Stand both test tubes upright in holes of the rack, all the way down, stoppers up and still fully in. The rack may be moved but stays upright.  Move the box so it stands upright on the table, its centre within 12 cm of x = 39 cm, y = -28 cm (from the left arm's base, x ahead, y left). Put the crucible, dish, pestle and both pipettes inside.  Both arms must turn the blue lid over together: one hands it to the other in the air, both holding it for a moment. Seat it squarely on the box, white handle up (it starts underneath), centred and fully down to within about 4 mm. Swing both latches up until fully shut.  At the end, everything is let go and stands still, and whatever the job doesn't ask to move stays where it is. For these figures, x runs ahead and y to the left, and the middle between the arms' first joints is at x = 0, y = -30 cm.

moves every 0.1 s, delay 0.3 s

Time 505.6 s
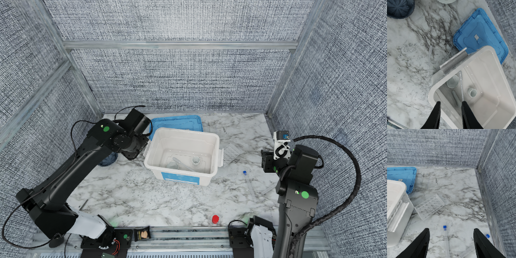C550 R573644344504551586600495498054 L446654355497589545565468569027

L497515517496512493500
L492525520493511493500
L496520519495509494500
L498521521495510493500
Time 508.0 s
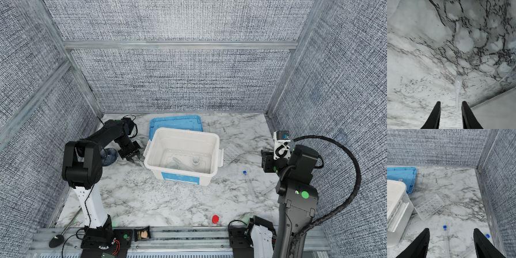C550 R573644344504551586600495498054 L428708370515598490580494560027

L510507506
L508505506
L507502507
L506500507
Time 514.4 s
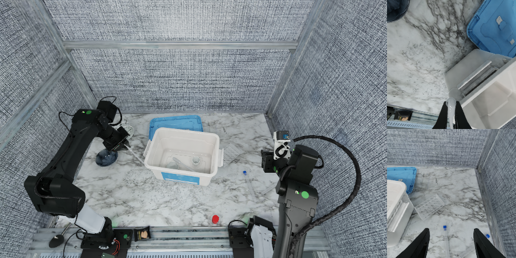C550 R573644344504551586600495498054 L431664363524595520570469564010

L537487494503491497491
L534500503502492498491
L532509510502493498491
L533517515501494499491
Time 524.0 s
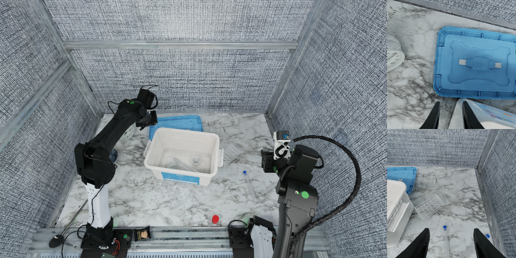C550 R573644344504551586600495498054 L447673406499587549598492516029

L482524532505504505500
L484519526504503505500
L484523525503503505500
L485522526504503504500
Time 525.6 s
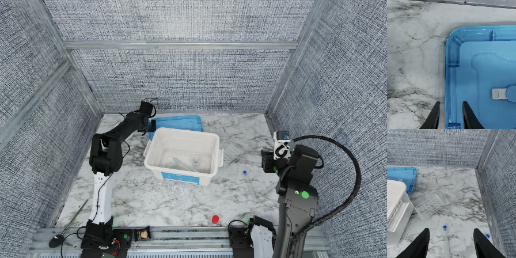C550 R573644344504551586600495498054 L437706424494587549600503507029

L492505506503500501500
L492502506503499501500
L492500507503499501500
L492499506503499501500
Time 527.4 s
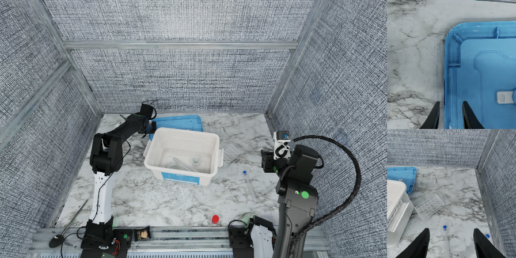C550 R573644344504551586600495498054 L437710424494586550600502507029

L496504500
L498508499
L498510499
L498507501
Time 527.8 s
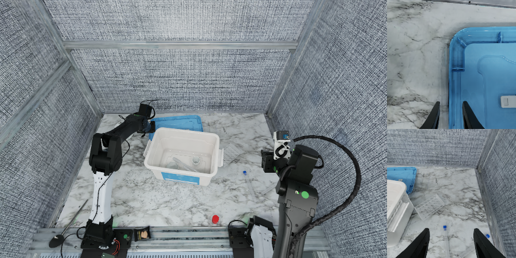C550 R573644344504551586600495498054 L435710426494585552600502508029

L498506502
L498507502
L498507501
L498507501
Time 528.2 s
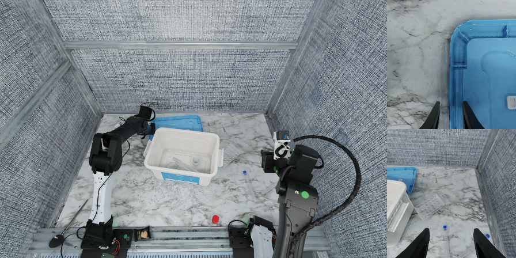C550 R573644344504551586600495498054 L435713425494586551600502508029

L498508501
L498507501
L498505501
L498503500
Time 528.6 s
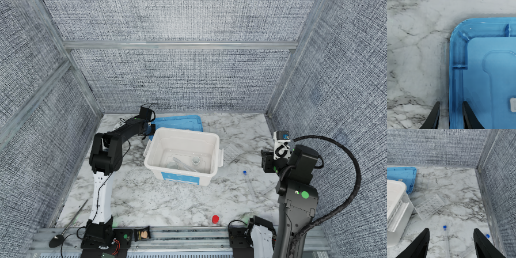C550 R573644344504551586600495498054 L435715425494585552600502508029

L498503500
L498503500
L498503499
L498503500
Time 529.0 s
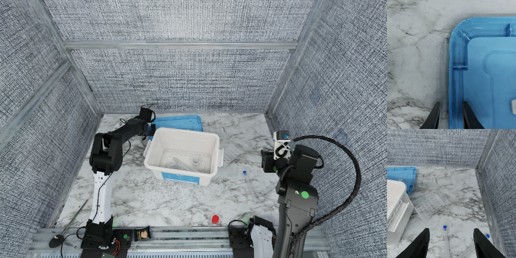C550 R573644344504551586600495498054 L435715425494585553600502508029

L498503499
L498503500
L498503499
L498503499
L498503499
L498503499
L498503499500499501470
L498503499500499501470
L498503499499499501488
L498503498
L498503498
L498503498
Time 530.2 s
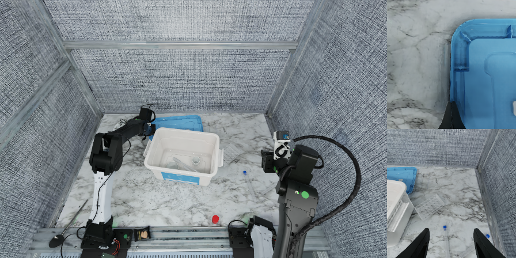C550 R573644344504551586600495498054 L435715426494584553600502508001

L498492502500499498500
L497481505501499495500
L497465510503499492500
L497450515505499489500
L497435521507499489500
L499424525510498488500
L503426524510499488500
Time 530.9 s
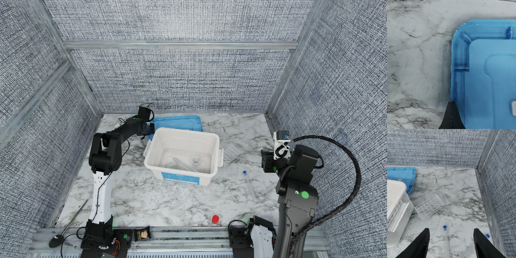C550 R573644344504551586600495498054 L433713426495585552600500509001

L504438519508499489500
L506462509504500491500
L508480503502500493500
L508489500501500494500
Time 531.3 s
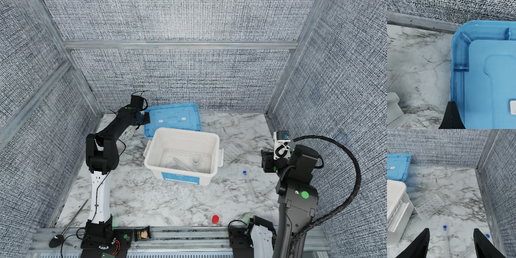C550 R573644344504551586600495498054 L429696433498581559599494511001

L509487503502500494500
L509484505504500494500
L510481506505501494500
L510477507506501494500
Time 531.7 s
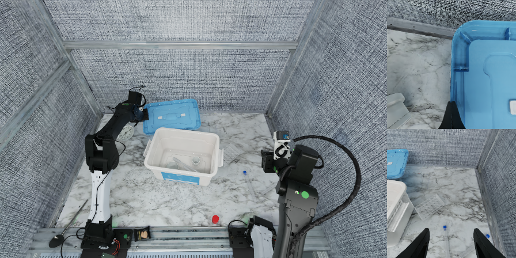C550 R573644344504551586600495498054 L429693434499582557599493512001

L510476508507501494500
L510476508507500494500
L510476508507500494500
L510476508507500494500
L510476508507501494500
L510476508507501494500
L509477508507501494500
L500500500500500500500
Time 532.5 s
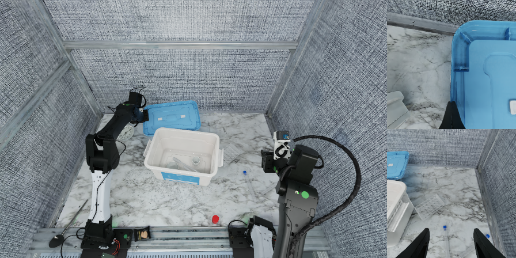C550 R573644344504551586600495498054 L429694433499583556599493512001

hold
hold
L501498501
L502497501
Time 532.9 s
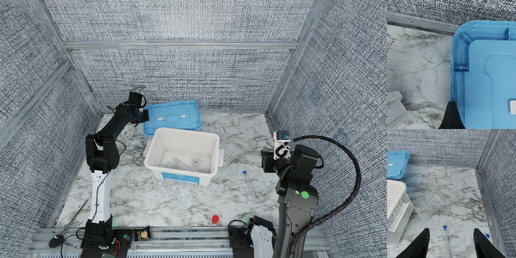C550 R573644344504551586600495498054 L429694433500583556599492512001

L501497501
L501498501
L500499500500500500500
hold
L501497501
L501496502
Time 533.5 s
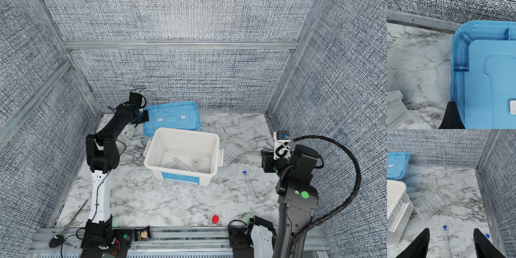C550 R573644344504551586600495498054 L429695433499584555599493513001

L501495502
L501494503
L502494503
L502494503
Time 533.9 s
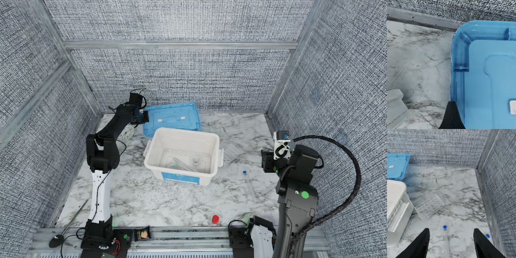C550 R573644344504551586600495498054 L428696432498584554599494513001

L502493503
L502492503
L502492503
L502492503
L502492503
L502492503
L502492503
R491493502502496502494 L506479499503500493500
R482486503504491504494 L510465495503500488500
R481484504505490504500 L511462494503500487500
R476478505506488506500 L512447492504499484500
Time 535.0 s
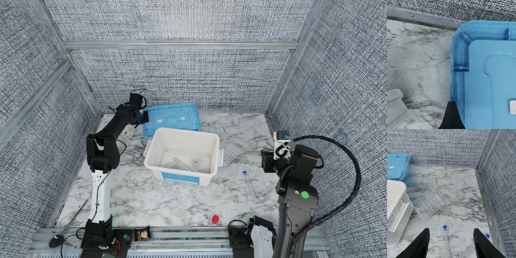C550 R573644344504551586600495498053 L428697432498585553599494513001

R472476505507486507500 L514434491506499481500
R469473506507485508500 L516424488507499479500
R463468507509482509500 L521413484508499475500
R472474506507486507500 L518426487508500480500
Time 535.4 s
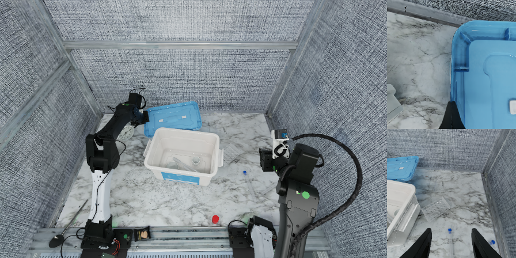C550 R569641345496548587600498506049 L430696430506586550598486514001

R468470507509484508500 L521425484507501477500
R465467507510483509500 L525426478505502473500
R457460508512479511500 L528421474504502470500
R468467506510484508500 L522431479505502476500
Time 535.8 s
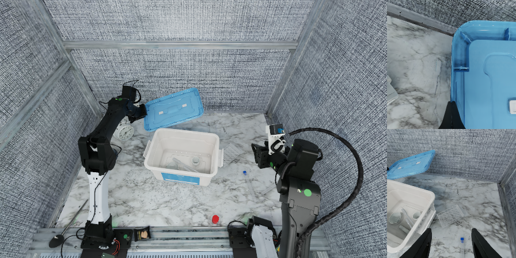C550 R560634346480543588598503521049 L434681428518582554594469515001

R468465506510484509500 L524428478506503475500
R465463505510483509500 L526428476506503473500
R458458506512479511500 L530427472506504470500
R456455506513478511500 L531425468506505468500
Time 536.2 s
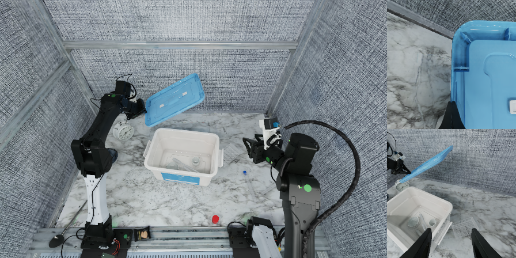C550 R550627348462534586592508538049 L439668423535577554585450516001

R457454506513478512500 L533427468507506467500
R456452505513478512500 L534429470507507466500
R457451504514478512500 L535433470508508466500
R457450502514478512500 L536435470508509467500
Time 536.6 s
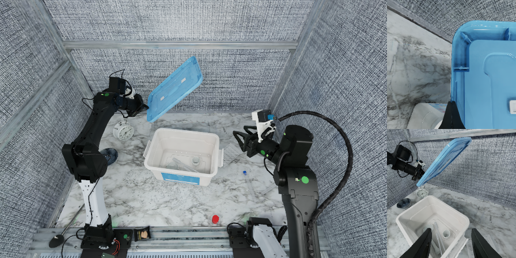C550 R539618350443522579582513556049 L446655417552566554571431516001

R459451501514478512500 L537438469509510468500
R460451500514479511500 L536438469510510469500
R471460498512484509500 L531445473511509475500
R472461497512485509500 L531446472512510476500
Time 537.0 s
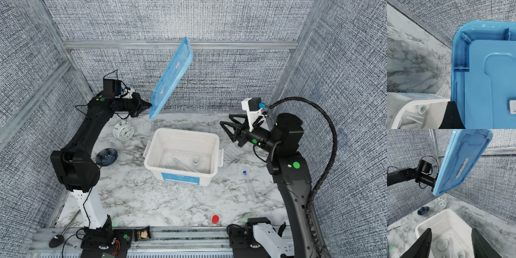C550 R527609353427510568568515571049 L452645410567551553551416516001

R471458495513484510500 L531446470513510475500
R474463495511486508500 L525452472512509479500
R473464498510485508500 L526451470513510478500
R472463498510484509500 L527448468514510476500
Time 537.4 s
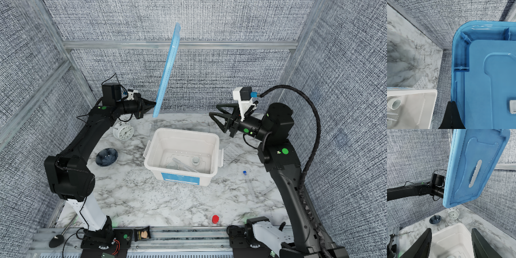C550 R516600356415497552551513585049 L461637404580531551527405514001

R475466497509486508500 L523453470513509480500
R473467497509485508500 L520454471513508482500
R472466496509485509500 L516454473514506484500
R475467495509486508500 L511459475513505487500
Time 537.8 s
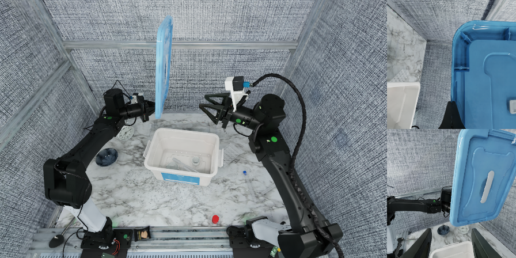C550 R507591357408487537536508593049 L468634398587514547509401513001

R474476497506489506500 L508463478512504490500
R476482497504493505500 L504466483512502494500
R476485497503495504500 L501470485511501496500
R479489500502497503500 L501474485510501497500
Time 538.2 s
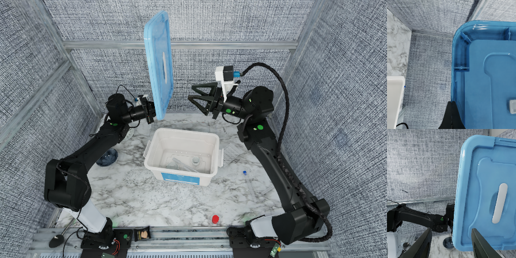C550 R498584358405478522522503598049 L473630395590501543496401511001

R484491504501499503500 L501476485510501497500
R486493506500501503500 L501477486509501498500
R488495506499502503500 L501478486509501498500
R490495506499503502500 L501478486509501498500
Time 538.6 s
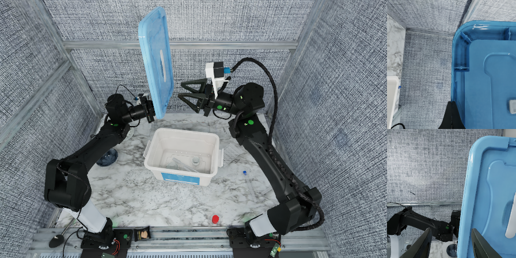C550 R491581356404475513513499599049 L473627394591497542493401509001

R491495506500504502500 L501478486509501498500
R490495507500504502500 L501478486509501498500
R490498508498504501500 L501478486509501499500
R492500509497504501500 L501478486509501499500
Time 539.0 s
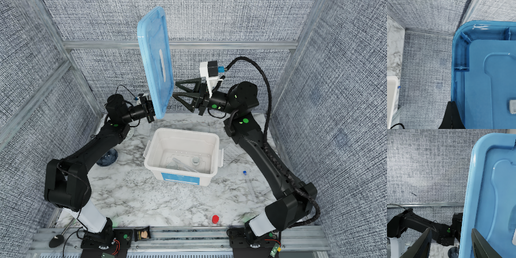C550 R487580356404474511512499599049 L473627394591497542493401509001

R495500509497504500500 L501479486509501499500
R497500508497503500500 L501479486509501499500
R498500508498503500500 L501479486509501499500
R498501507497503501500 L501478486509501499500
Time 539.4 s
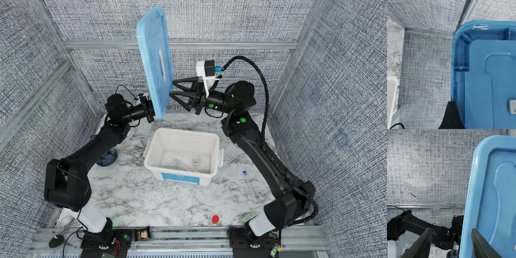C550 R485579356404473511512498599049 L473627394591497542492401509001

R498501507497503501500 L501479486509501499500
R498501507497503501500 L501481488508501499500
R498501507497503500500 L501485490507500499500
R498501507497503500500 L501488492507500499500
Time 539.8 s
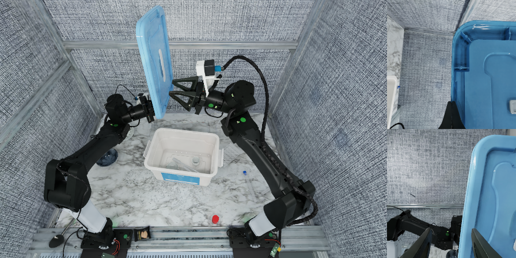C550 R485579357404473511512497599049 L473626393591496542492401508001

R498501507497503500500 L501488492506500499500
R498501507497503501500 L500487492506500499500
R498501507498503501500 L500487492506500499500
R498501506498502500500 L501488493506500499500
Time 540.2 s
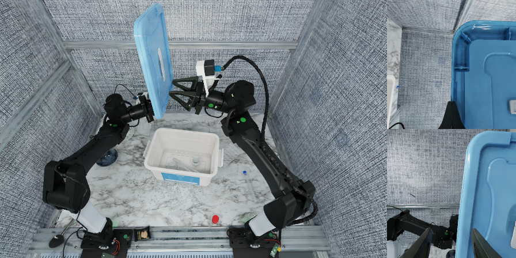C550 R485579357404473511512498599049 L473625392591495541492401506001

R497501505 L500487493506500499500
R497501505 L500487492506500499500
R498500504 L500488493506500499500
R498500503 L501488492506500499500
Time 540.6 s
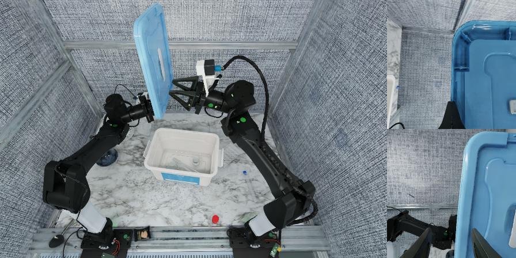C550 R485579357405473512513498599049 L473625392591495541492401506001

R498499503 L501488492506500499500
R498499503 L500488493506500499500
R498499503 L500488493506500499500
R498500503 L500488493506500499500
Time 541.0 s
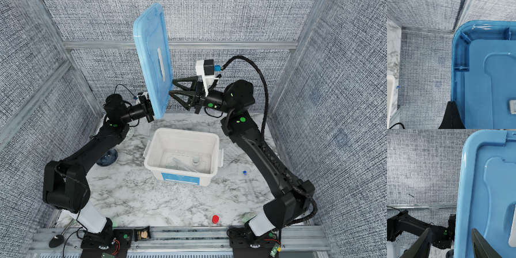C550 R485579358404473513513499599049 L473624392591495541492401506001

R498500503 L500488493505500499500
R499500503 L500488493505500499500
R499500503 L500489493505500500500
R499500503 L501491494504500500500
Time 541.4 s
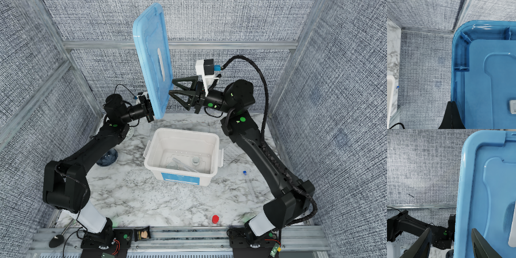C550 R485579358404473513514499599049 L473624392591495541492400505001

R499500503 L501492494504500500500
R499500503 L501492495504500500500
R499500503 L500492495504500500500
R499500503 L500492495504500500500
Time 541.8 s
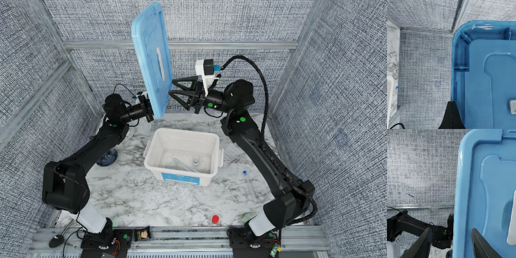C550 R485579358404473513514499599049 L473623392591494541491400504001

R499500502 L500492495504500500500
L500492495504500500500
L500492495504500500500
L500493495504500500500
L501495497
L501499499
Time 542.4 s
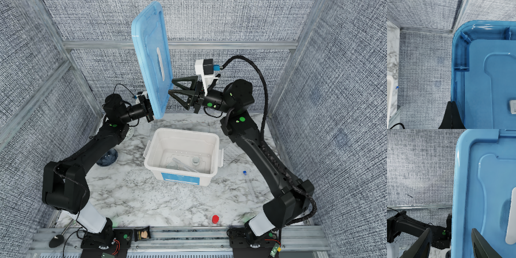C550 R484579358405473514515500599049 L473623392591494541492400504001

hold
L501502501
L501502501
L501502501
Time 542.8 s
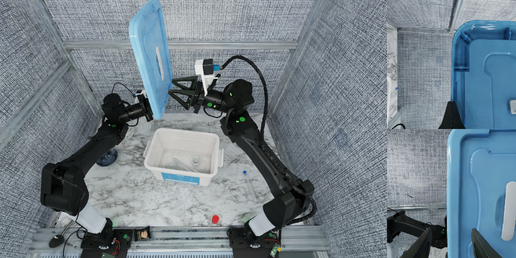C550 R484580358405473514515500599049 L473621390591492541491400500001

L501502501
R492499501 L501503501
R485498503 L500502501
R477498505500501499500 L500503501
R476501508 L500502501
R481502509499502499500 L500502501
R485503508499502499500 L500502501
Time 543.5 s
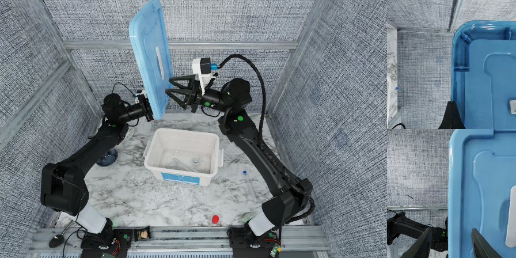C550 R481578358405473513514499599049 L474621390591492540492400500001

R488503508 L500502501
R489502505 L500502501
R490502504 L500502501
R491502504
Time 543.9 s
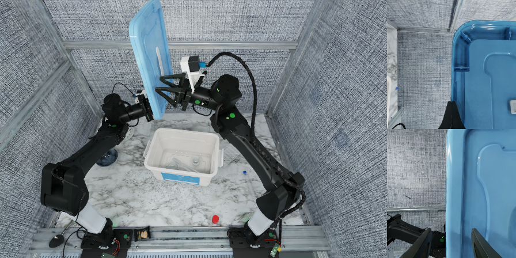C550 R475578360404474514514499599049 L474621390591492540492400500001

R491502504
R492502503
R492502503
R495501502
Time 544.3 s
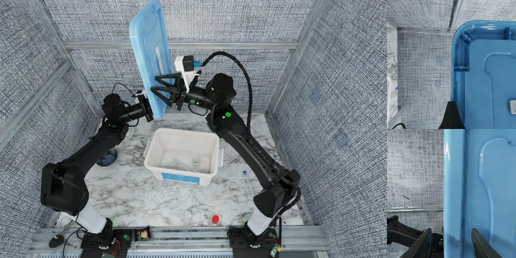C550 R471578360405474514515499599049 L474621390591492540492400500001

R497501502
R498502501
R498502501
R498502501
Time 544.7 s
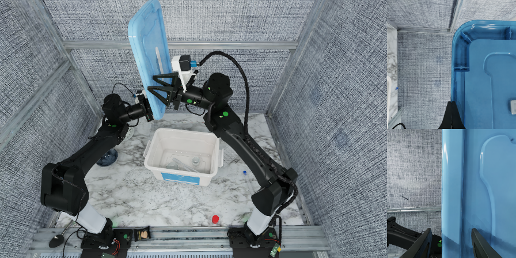C550 R470578361405474515515499599049 L474621390591492540492400500001

R498502501
R498502501
R498502500
R498502501
R498503500
R498502500
R499502500
R499502500
R499503500499500499460
R499502500499500499460
R499502500500500499469
R499502500500500500481
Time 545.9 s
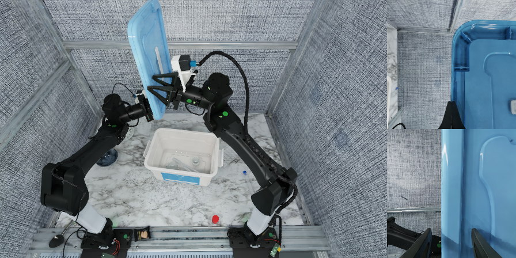C550 R469578361405474515516499599040 L474621390591492540492400500001

R499502500500500500481
R499502500500500500481
hold
hold
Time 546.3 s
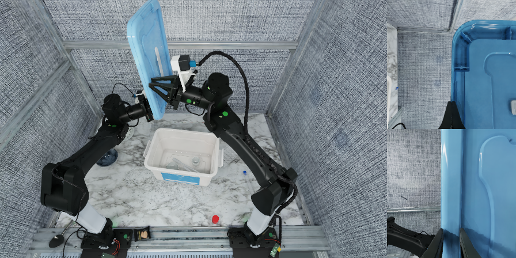C550 R469578361405474515516499599020 L474621390591492540492400500001

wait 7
L500501500499500500530
L500500500499500500530
L500501500499500500521
R503493498
R504492497
R504492497
